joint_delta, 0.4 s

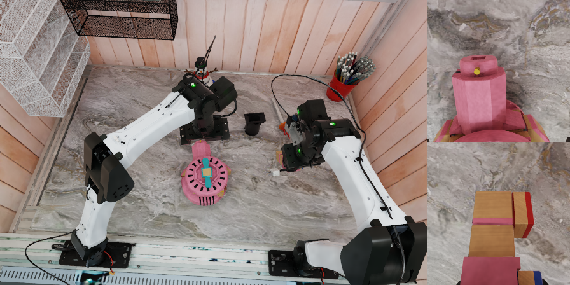R joints 8 78 68 -68 0 -5, 264 -265 152, 20 4 -98, 23 -97 1, 49. L joints -45 123 124 -83 -4 -53, 321 -2 162, 15 -5 -99, 14 -99 8, 91. Camera -91 -30 853, 50 1 -86, 4 -100 2

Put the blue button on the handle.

R493504510493489502489 L502506496469487498499
